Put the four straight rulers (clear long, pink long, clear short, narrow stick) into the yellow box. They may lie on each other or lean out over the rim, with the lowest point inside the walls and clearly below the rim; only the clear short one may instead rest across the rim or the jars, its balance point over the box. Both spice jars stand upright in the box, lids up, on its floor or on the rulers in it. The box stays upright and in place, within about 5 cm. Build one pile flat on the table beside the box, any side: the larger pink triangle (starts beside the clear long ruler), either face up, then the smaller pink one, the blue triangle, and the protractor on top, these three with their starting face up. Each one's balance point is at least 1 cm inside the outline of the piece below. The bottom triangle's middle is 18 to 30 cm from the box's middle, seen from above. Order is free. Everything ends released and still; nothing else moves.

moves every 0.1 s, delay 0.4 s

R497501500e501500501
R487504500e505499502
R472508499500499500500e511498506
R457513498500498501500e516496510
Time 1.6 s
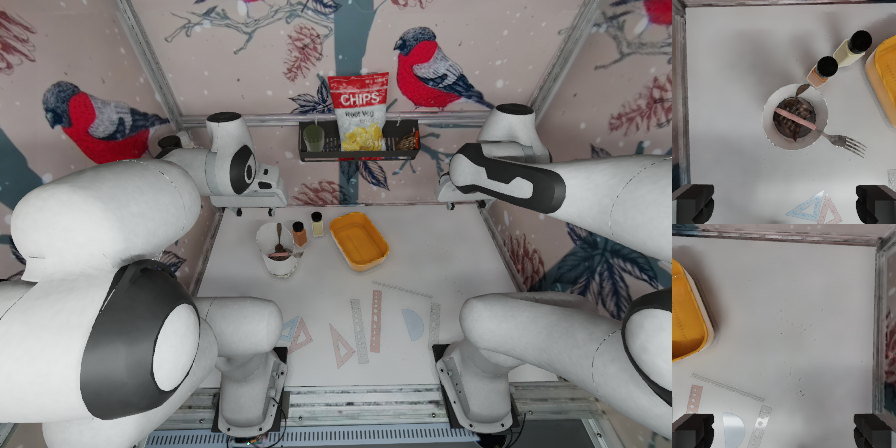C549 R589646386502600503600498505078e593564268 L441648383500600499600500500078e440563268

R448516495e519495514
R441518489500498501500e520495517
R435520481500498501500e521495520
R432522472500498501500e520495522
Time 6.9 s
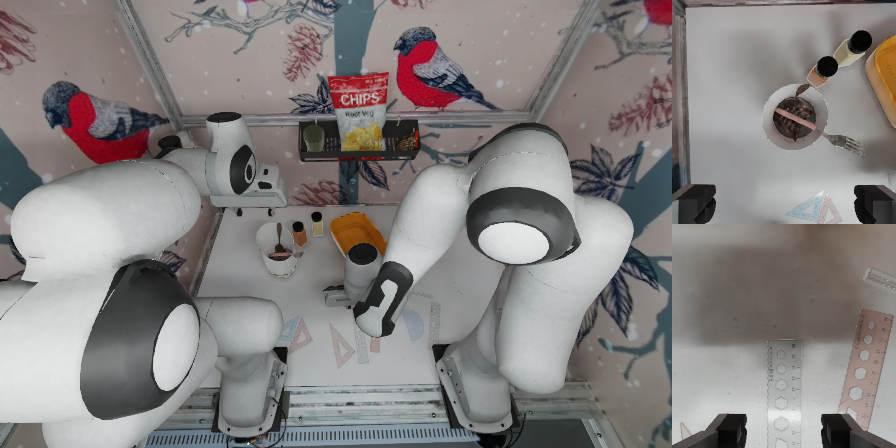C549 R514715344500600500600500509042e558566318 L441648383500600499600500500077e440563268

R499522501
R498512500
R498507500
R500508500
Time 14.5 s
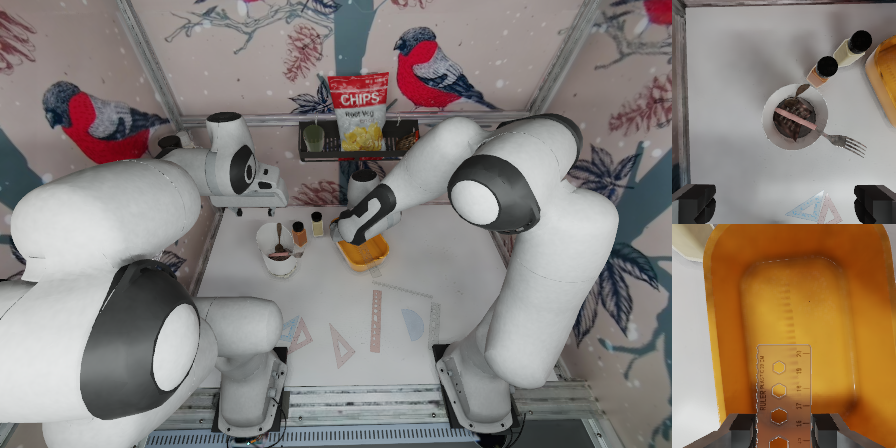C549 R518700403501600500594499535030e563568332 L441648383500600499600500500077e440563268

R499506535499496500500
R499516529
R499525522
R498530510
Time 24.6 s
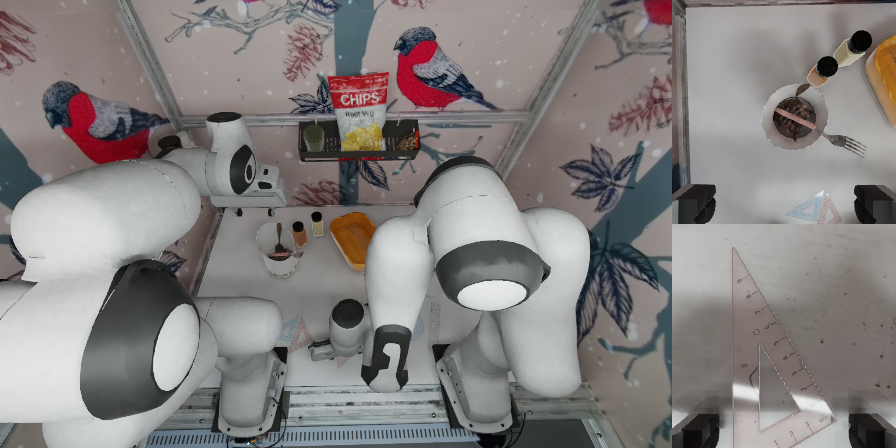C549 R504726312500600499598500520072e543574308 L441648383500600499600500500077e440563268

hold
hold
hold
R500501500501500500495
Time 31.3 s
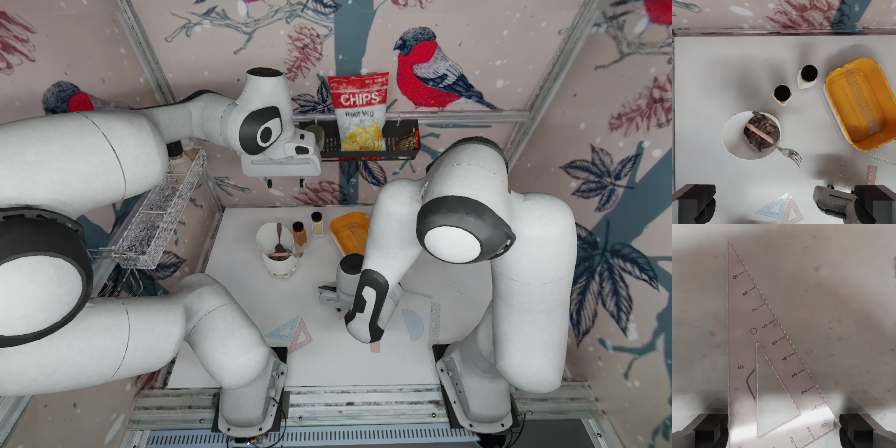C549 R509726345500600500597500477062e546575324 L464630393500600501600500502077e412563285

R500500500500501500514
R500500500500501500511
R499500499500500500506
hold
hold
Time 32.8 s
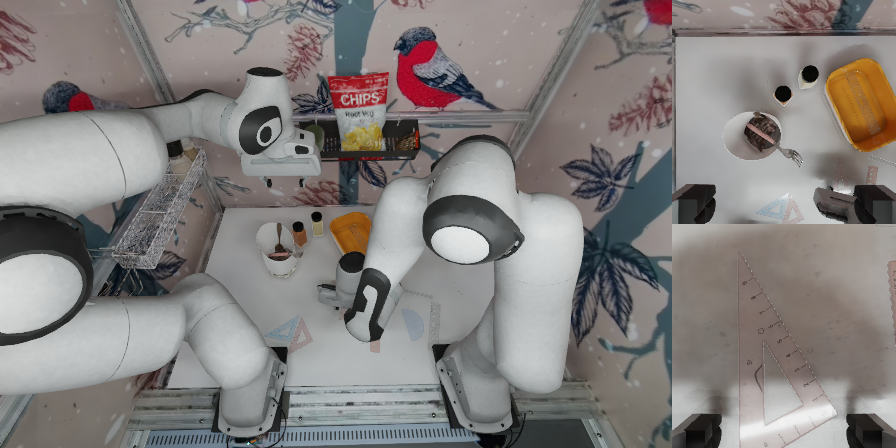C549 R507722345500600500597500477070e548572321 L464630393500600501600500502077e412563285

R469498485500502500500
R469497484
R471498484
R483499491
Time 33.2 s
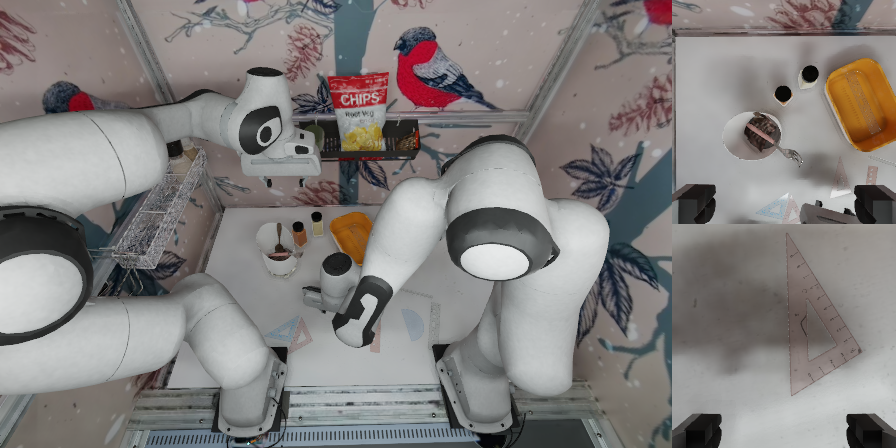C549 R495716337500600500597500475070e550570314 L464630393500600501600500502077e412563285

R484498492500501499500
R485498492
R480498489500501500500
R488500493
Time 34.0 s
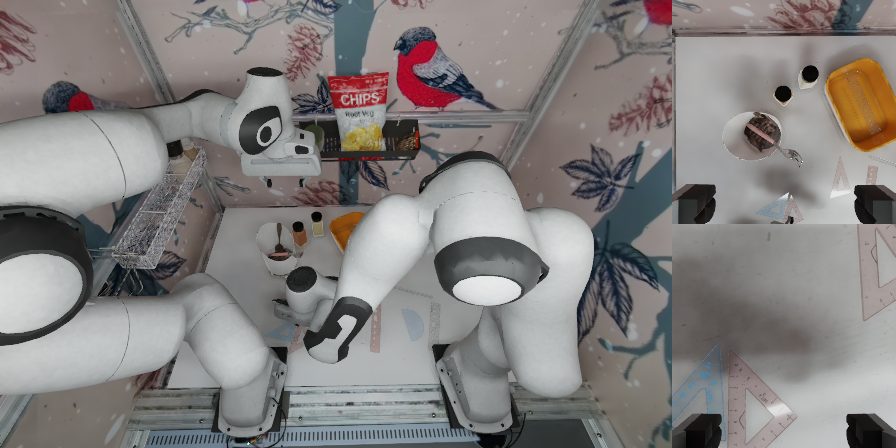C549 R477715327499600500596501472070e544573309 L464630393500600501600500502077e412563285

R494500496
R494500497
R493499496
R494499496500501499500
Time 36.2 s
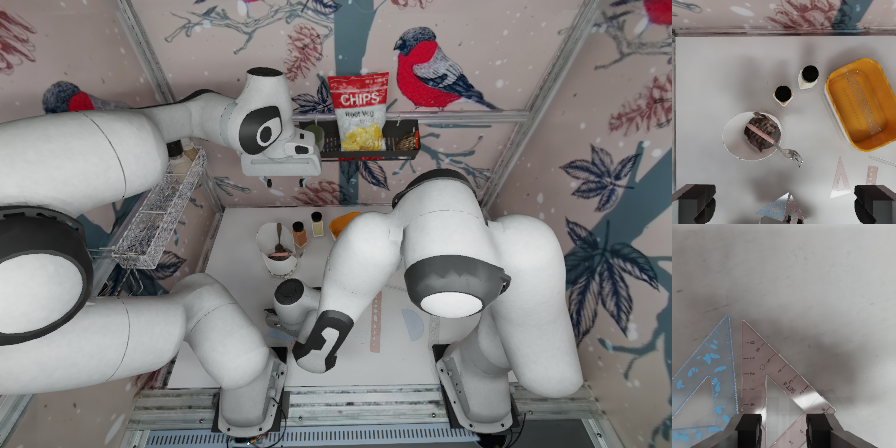C549 R471724324500600500596500471031e535580309 L464630393500600501600500502077e412563285

R499504499
R499502499
R500502500
R500502500
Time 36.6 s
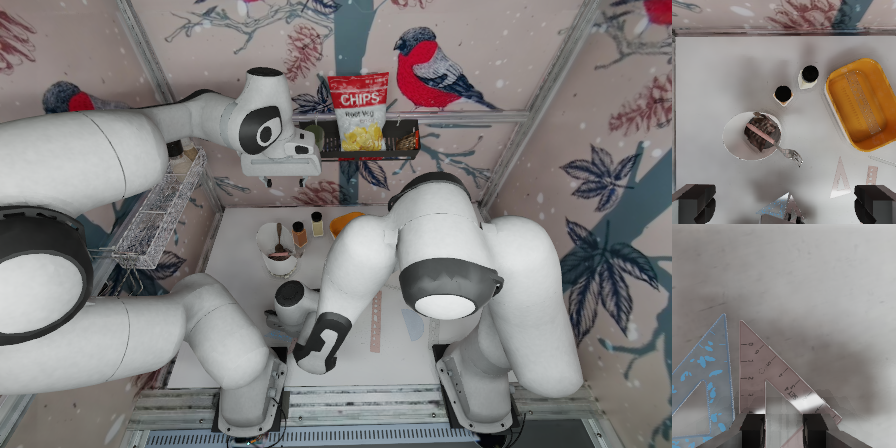C549 R471726324500600500596500471024e534581309 L464630393500600501600500502077e412563285

hold
hold
hold
R504501500
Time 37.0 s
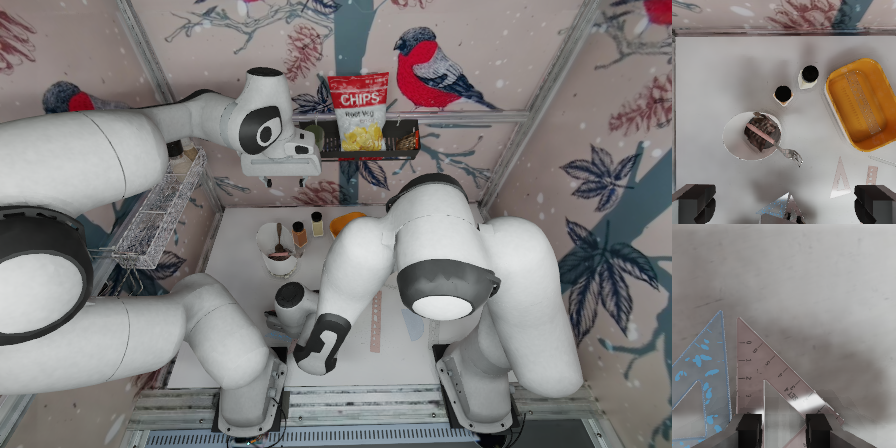C549 R471726324500600500596500471024e533582309 L464630393500600501600500502077e412563285

R509501501
R514501500
R516501500
R514501499
R514501500
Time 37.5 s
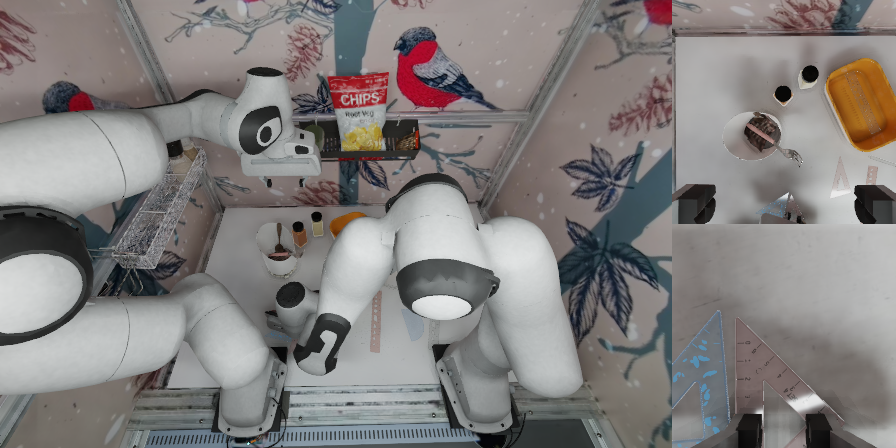C549 R472727324499600500596501471024e534582309 L464630393500600501600500502077e412563285

R514501500
R515501500
R509501499
R505501499
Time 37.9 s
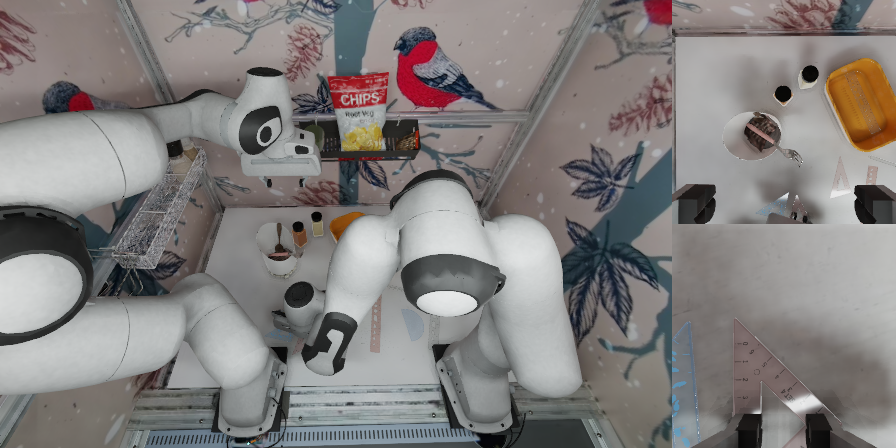C549 R477727324499600500596501471024e535580310 L464630393500600501600500502077e412563285

R502492500
R501483500
R503469499
R504462499
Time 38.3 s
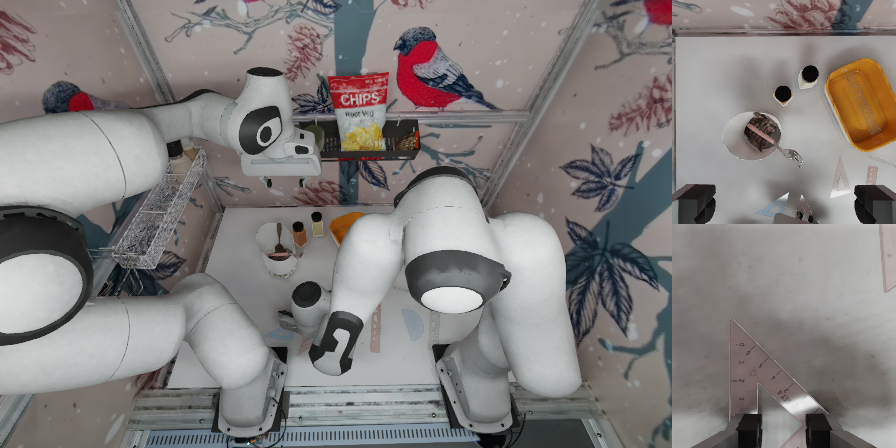C549 R480727324499600500596501471024e537578310 L464630393500600501600500502077e412563285

R505476498
R503493500
R502505501
R500502501
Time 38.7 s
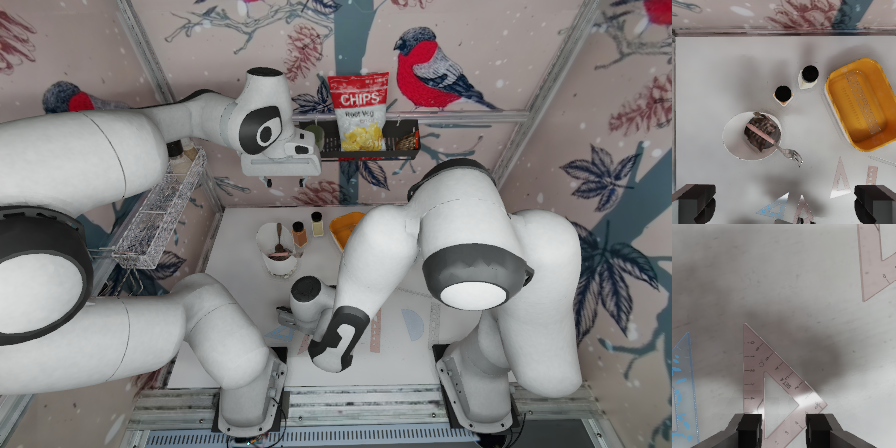C549 R480716324499600500596501471024e542574309 L464630393500600501600500502077e412563285

R499498500
hold
hold
hold
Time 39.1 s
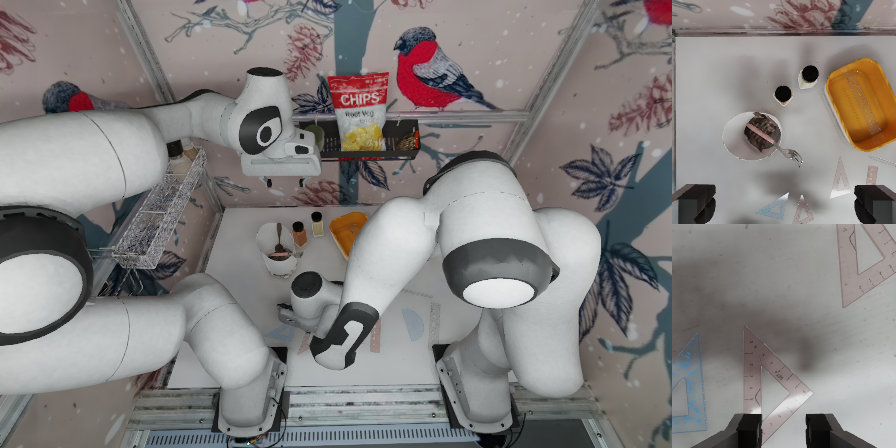C549 R481715324499600500596500471024e546571308 L464630393500600501600500502077e412563285

R498506500500500499540
R495513501500500499540
R495518501500500500535
R497518500500500501514
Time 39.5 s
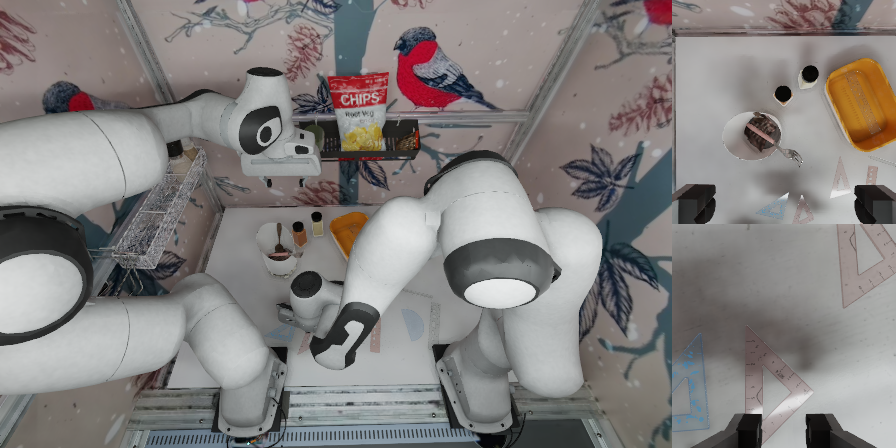C549 R481714324499600500596501471024e545572308 L464630393500600501600500502077e412563285

R500509499500500501505
R499508500
R499508500
R499511500
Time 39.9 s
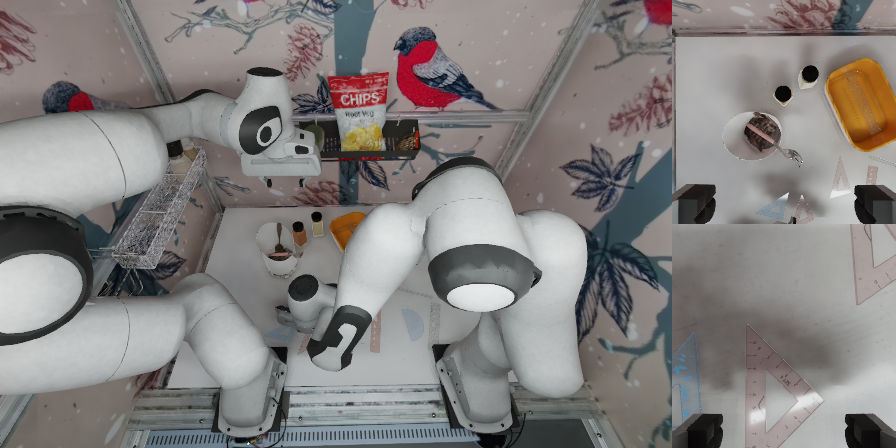C549 R480720324500600500596500471072e541575308 L464630393500600501600500502077e412563285

R499510500
R499506500
R499506500
R499506499
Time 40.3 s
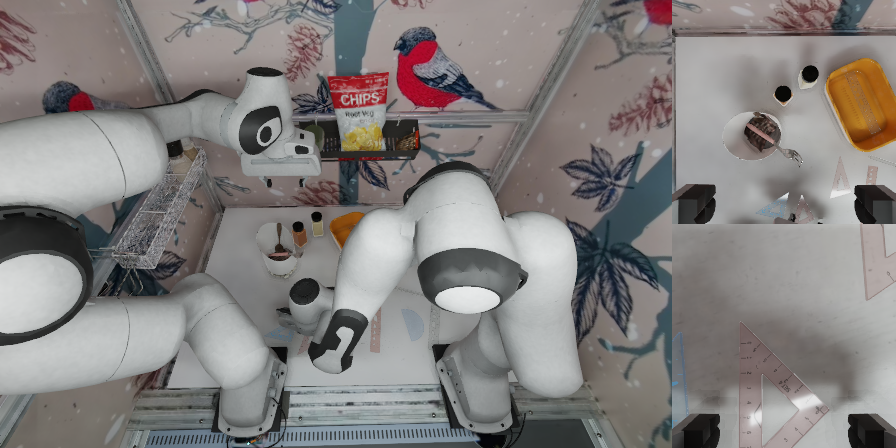C549 R480723324500600501596500471072e539577309 L464630393500600501600500502077e412563285

R499506500
R499504500
R499503500
R499503499
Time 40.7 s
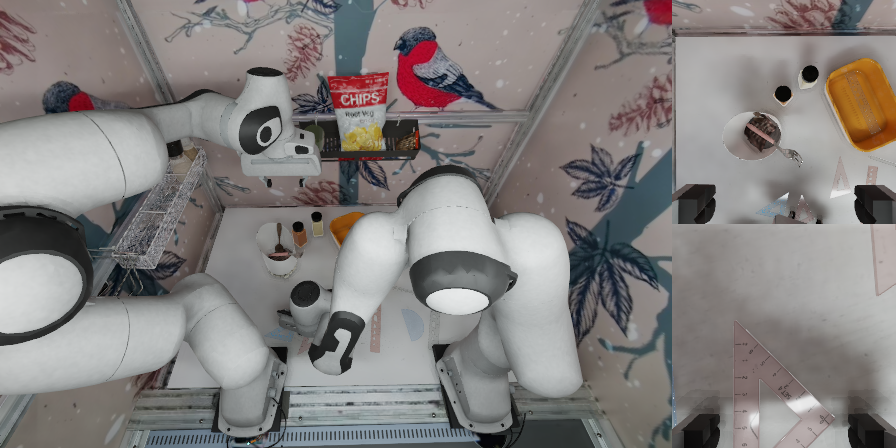C549 R480726324500600501596500471072e537579309 L464630393500600501600500502077e412563285

R500503500
hold
hold
hold
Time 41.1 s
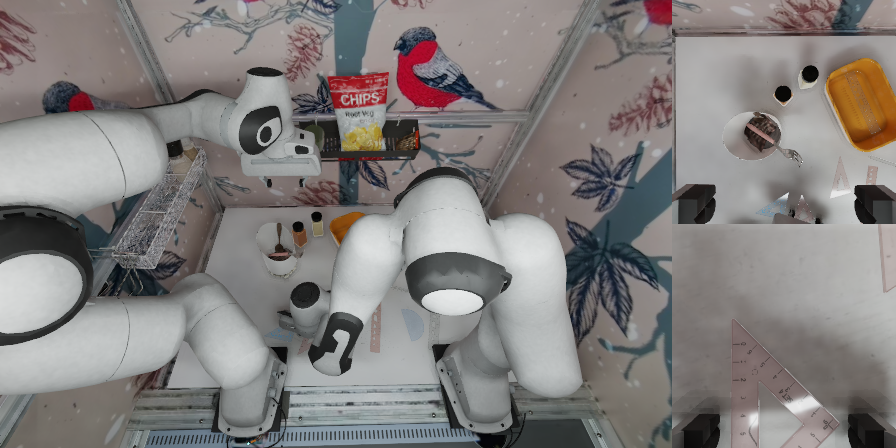C549 R480727324500600501596500471072e536579309 L464630393500600501600500502077e412563285

hold
hold
hold
R500500500500500500495
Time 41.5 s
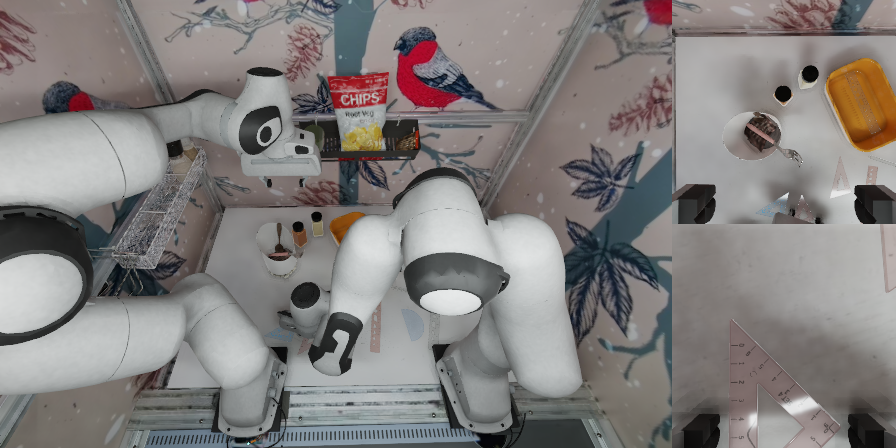C549 R480727324500600501596500471072e536580310 L464630393500600501600500502077e412563285

R500500500500500500495
R500500500500500500495
R501499500500500500495
R501499500500500500495
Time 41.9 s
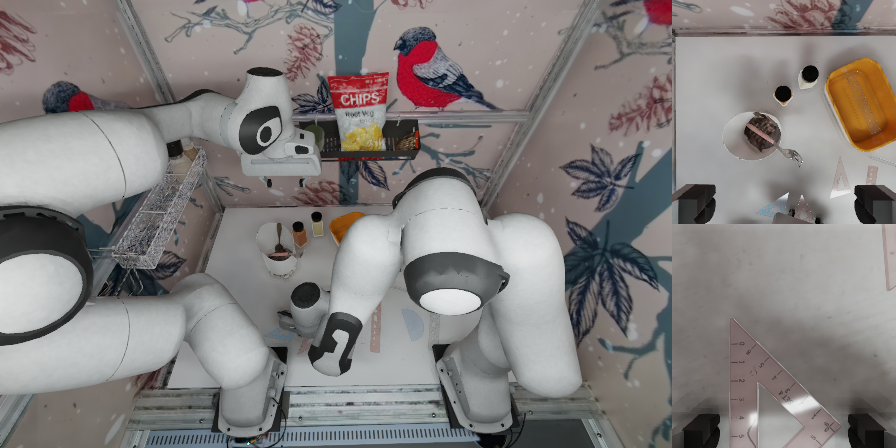C549 R480727324500600500596500471071e536580310 L464630393500600501600500502077e412563285

R500498500500500500495
R501498499500500500495
R501498499500500500495
R501491500500500500508
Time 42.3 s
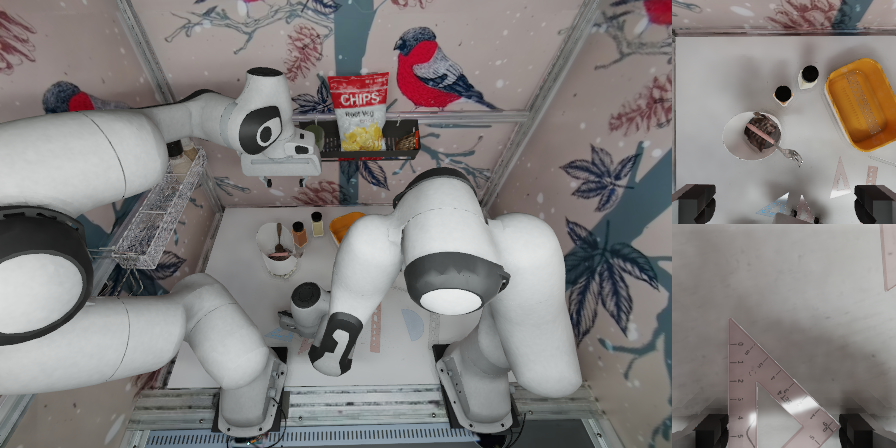C549 R480727324500600500596500471062e536580310 L464630393500600501600500502078e412563285

R501484500
R502474500
R502469500
R502480500
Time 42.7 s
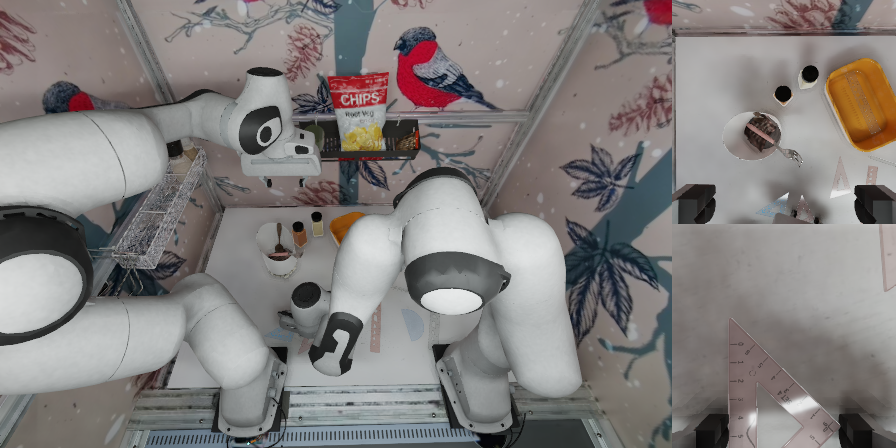C549 R480726324499600500596501471061e538578309 L464630393500600501600500502078e412563285

R502494500
R502504500
R499502500
hold
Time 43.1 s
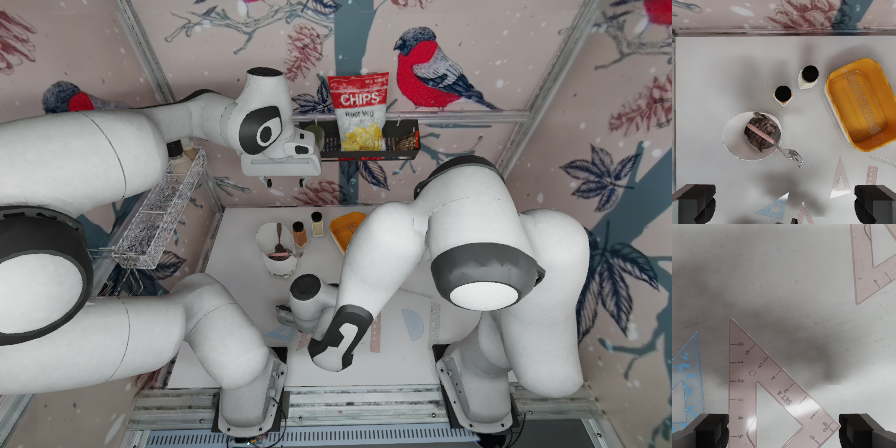C549 R480716324499600500596501471061e543573308 L464630393500600501600500502078e412563285

hold
hold
hold
hold
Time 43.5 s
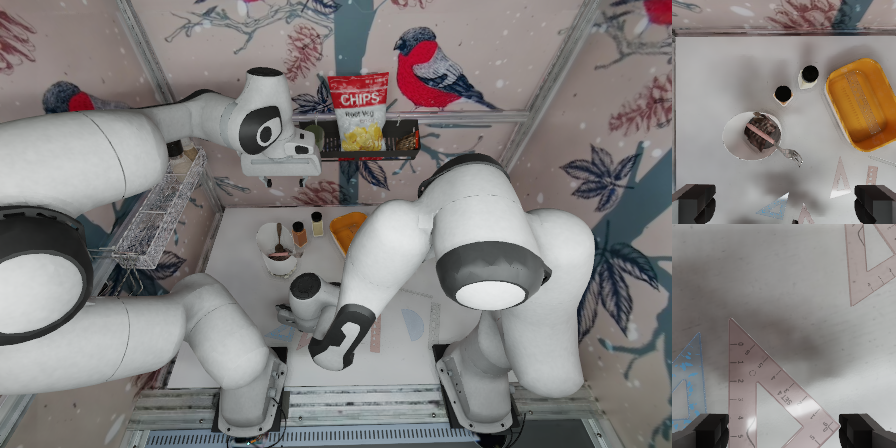C549 R480716324499600500596501471061e544573308 L464630393500600501600500502077e412563285

hold
R511500509
R522501517500499500500
R529501523
R527501521499498501500
R525501518
R525501519500498500500
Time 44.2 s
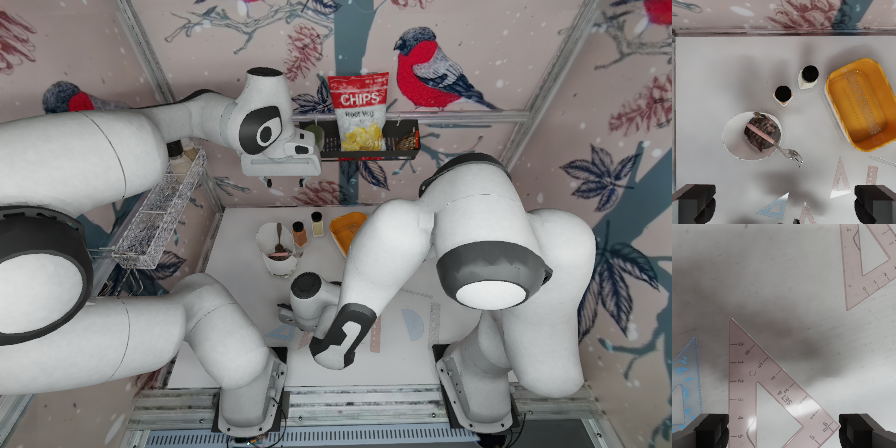C549 R485716327500600500596500471061e545572309 L464630393500600501600500502077e412563285

R526501520
R525501519500498501500
R525502519
R523503518
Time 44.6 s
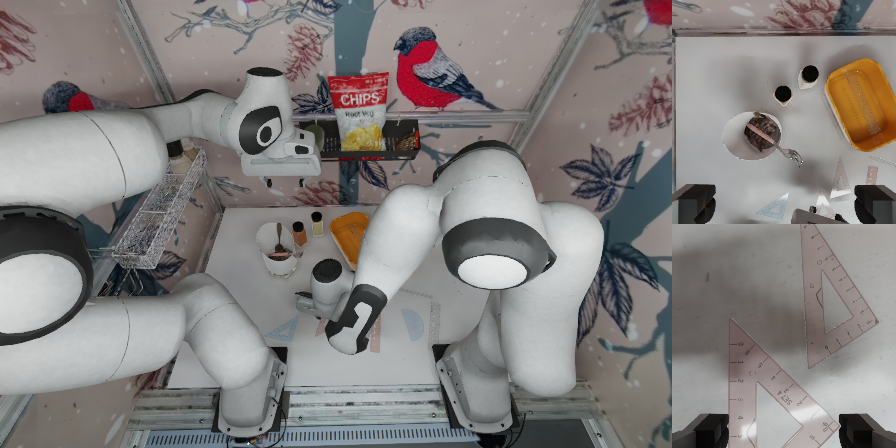C549 R496717336501600500596499473061e549570314 L464630393500600501600500502077e412563285

R514503510500499500500
R508507506
R506510505
R507512507
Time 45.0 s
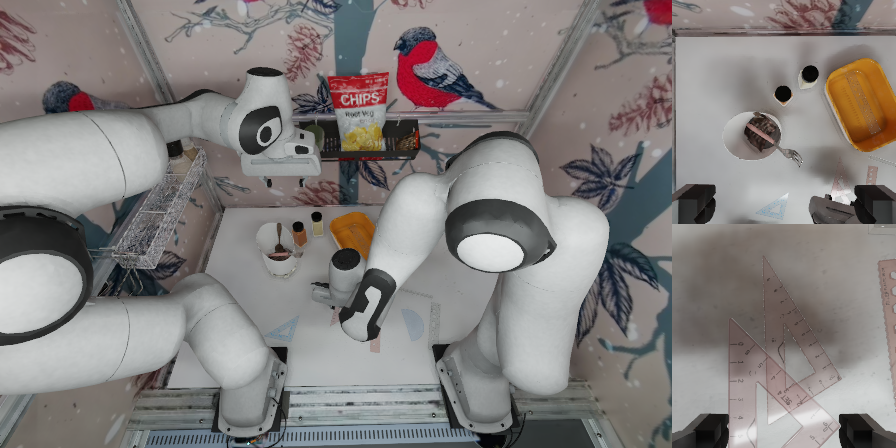C549 R505718344500600500597500475061e552569318 L464630393500600501600500502077e412563285

R505510505500499501500
R503507503
R502505502
R501505502
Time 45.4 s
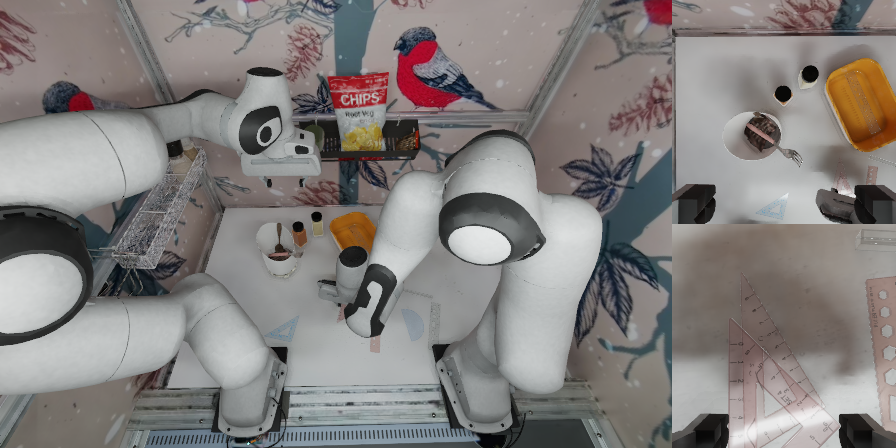C549 R509720346501600500597499476061e551570321 L464630393500600501600500502077e412563285

R499506500
R499509500
R499508501
R499504501
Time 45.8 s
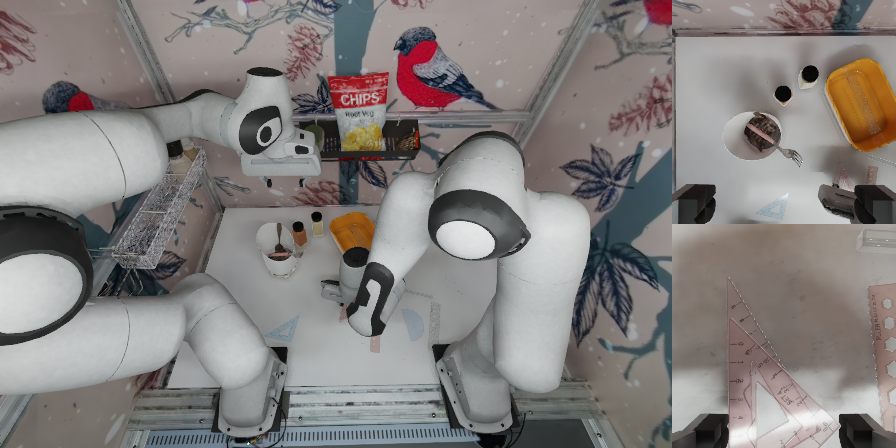C549 R511723348500600500597500476061e549572324 L464630393500600501600500502077e412563285

hold
hold
hold
hold
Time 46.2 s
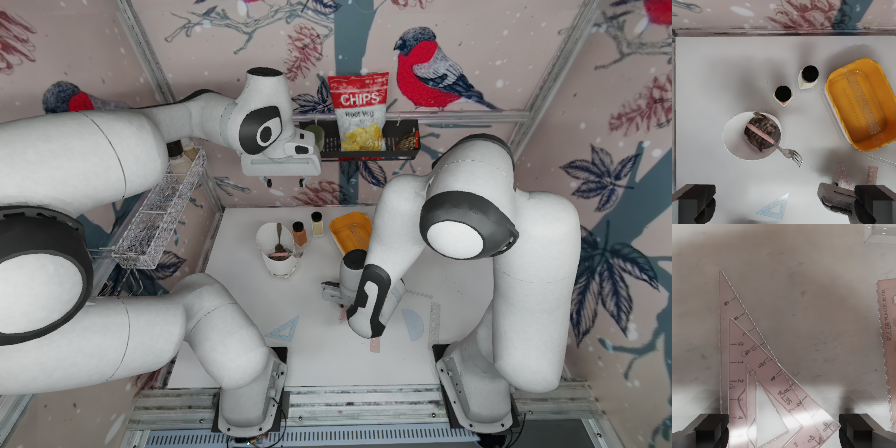C549 R511726348500600500597500476061e547574325 L464630393500600501600500502078e412563285

R499501500500500500514
R499501500500500500511
R500501500500500500507
hold
hold
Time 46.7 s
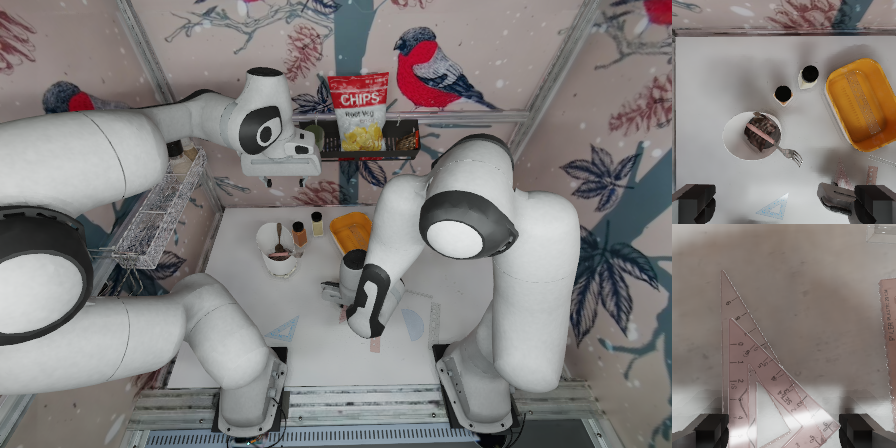C549 R511726348500600500597500476065e547574325 L464630393500600501600500502078e412563285

hold
hold
hold
R500493500
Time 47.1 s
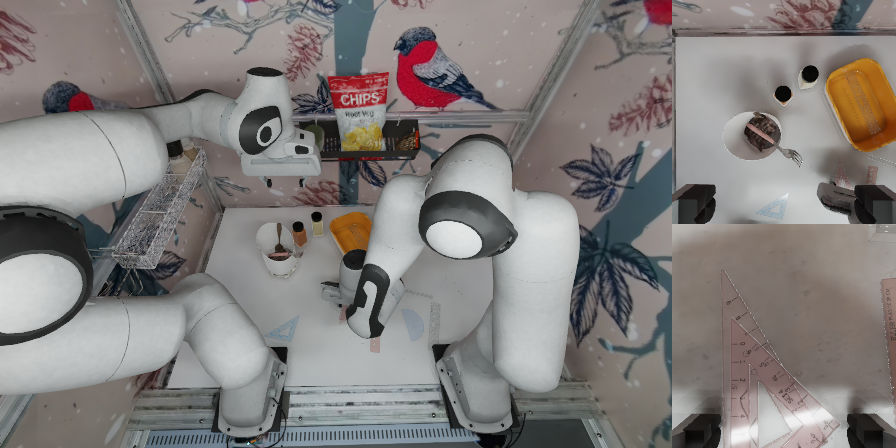C549 R511726348500600500597500476071e548574325 L464630393500600501600500502078e412563285

R500486500
R495478497500494500500
R489476495500489499500
R486485494500485499500
R488493496500483499500
R489498497500482500500
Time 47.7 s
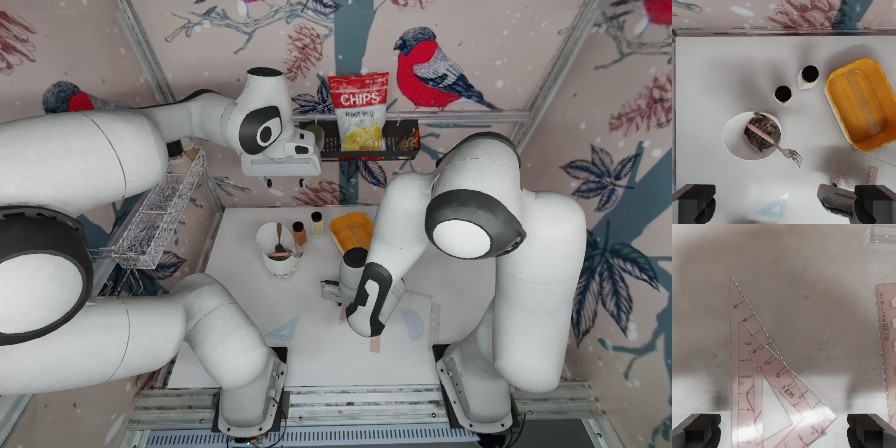C549 R510721348499600500598501480071e550572323 L464630393500600501600500502078e412563285

R488498496500482500500
R486498496500482499500
R487499496500482499500
R486499496500482499500
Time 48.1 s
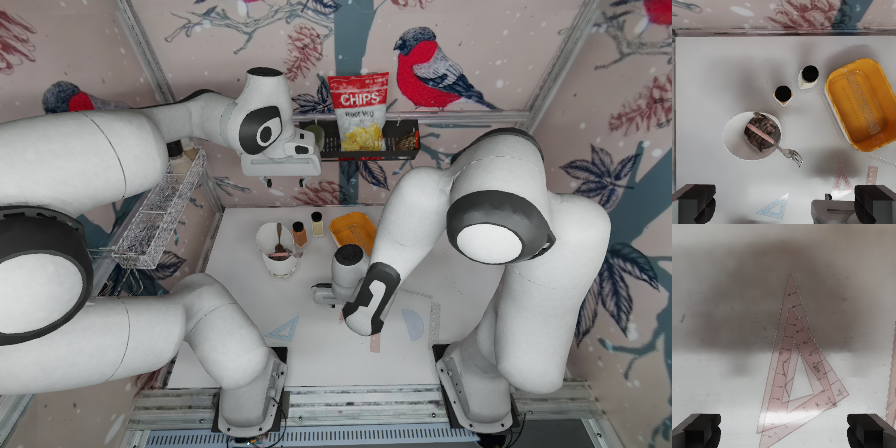C549 R504717345499600500600501505071e553569320 L464630393500600501600500502078e412563285

R487499496500482500500
R487500497500482499500
R487500497500482499500
R486500496500482499500
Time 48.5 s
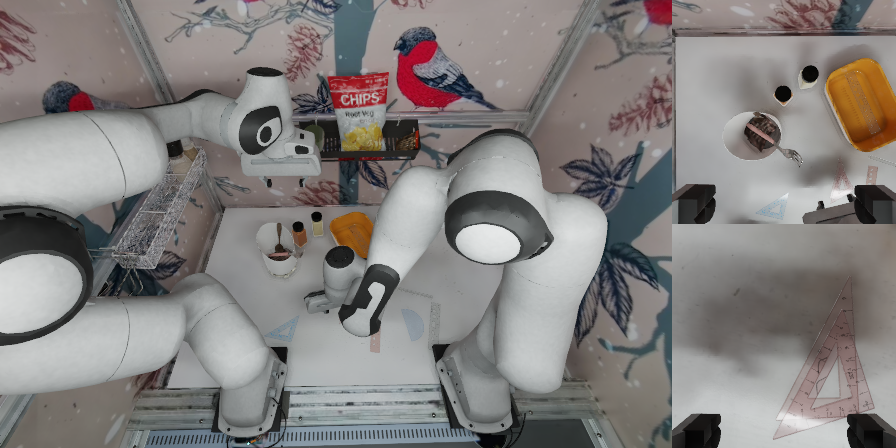C549 R498716343499600500595500532071e552569321 L464630393500600501600500502078e412563285

R486499496500482500500
R488499496500482500500
R488499497500482499500
R487499496500482499500
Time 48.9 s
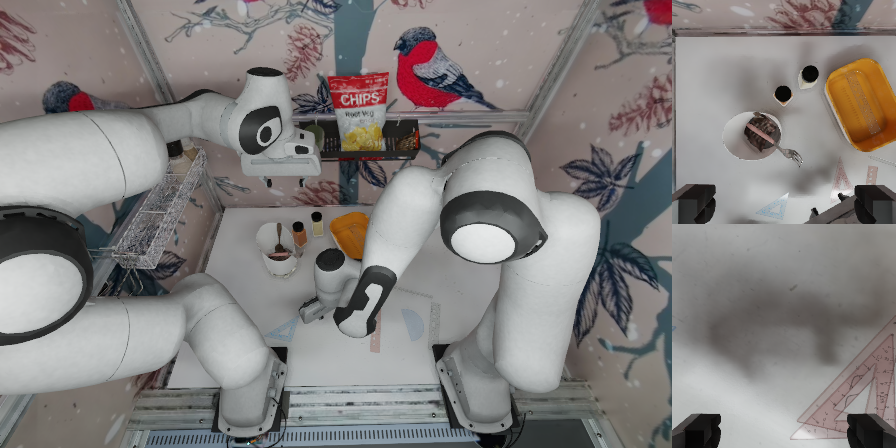C549 R493716340500600500582500557071e551570321 L464630393500600501600500502078e412563285

R486500497500482499500
R487500497500482500500
R487500497500482499500
R487499496500482499500
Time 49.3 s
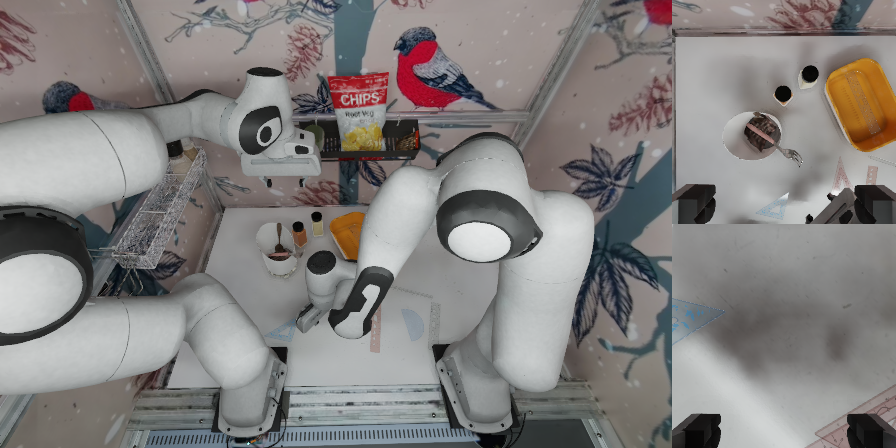C549 R487715338500600500564500577071e550571323 L464630393500600501600500502078e412563285

R486499496500482499500
R487499497500482500500
R487500497500482500500
R487500497500482499500
